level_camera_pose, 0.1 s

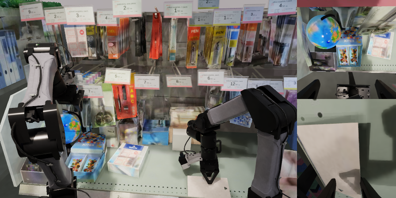R 240 603 664, 9 99 -11, 20 9 98, 41. L -294 323 711, 5 88 46, 100 -1 -8, 92. Camera 642, 0 38 93, 100 0 0
R560651416509599489520509598041 L426581428505588546600499492092

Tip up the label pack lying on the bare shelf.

R562648412524596484517512598040
